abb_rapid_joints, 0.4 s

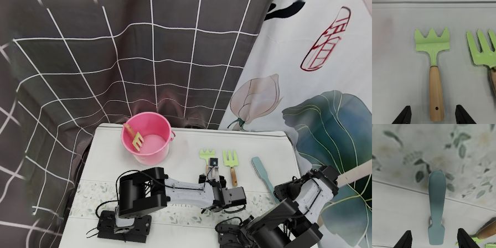R joints -49 74 46 -57 -12 108, 166 -366 83, 22 8 -97, -40 92 -1, 50. L joints -76 107 64 -37 -45 -75, 201 -83 70, 71 5 -70, 5 -100 -1, 50. Camera -86 5 913, 53 3 -85, 10 -99 2
T_ROB_R: MoveAbsJ [-49.2,74.0,45.8,-56.9,-12.3,107.7], vmax, fine, tool0;
T_ROB_R: g_MoveTo 50.3;
T_ROB_L: MoveAbsJ [-76.3,106.8,64.2,-37.2,-44.5,-75.0], vmax, fine, tool0;
T_ROB_L: g_MoveTo 49.6;

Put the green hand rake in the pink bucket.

T_ROB_R: MoveAbsJ [-48.7,73.9,45.5,-57.8,-12.0,108.1], vmax, fine, tool0;
T_ROB_R: g_MoveTo 49.6;
T_ROB_L: g_MoveTo 49.3;
